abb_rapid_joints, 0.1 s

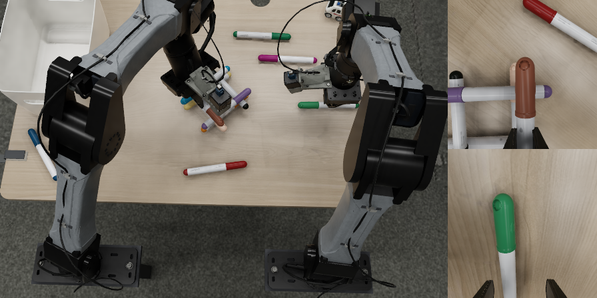R joints -6 113 81 -56 0 -98, 368 -268 37, 3 0 -100, 100 3 3, 45. L joints -25 129 110 -83 21 115, 328 10 75, -32 -25 -91, -66 75 2, 13. Camera -26 -45 855, 31 1 -95, 3 -100 0
T_ROB_R: MoveAbsJ [-6.1,113.1,80.9,-56.2,-0.1,-97.8], vmax, fine, tool0;
T_ROB_R: g_MoveTo 44.9;
T_ROB_L: MoveAbsJ [-24.9,128.5,110.1,-82.8,21.2,115.5], vmax, fine, tool0;
T_ROB_L: g_MoveTo 13.4;

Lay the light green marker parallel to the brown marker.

T_ROB_R: MoveAbsJ [-5.6,114.8,76.7,-52.8,-0.2,-97.2], vmax, fine, tool0;
T_ROB_R: g_MoveTo 45.6;
T_ROB_L: MoveAbsJ [-25.1,127.6,106.0,-78.6,21.8,114.3], vmax, fine, tool0;
T_ROB_L: g_MoveTo 8.6;
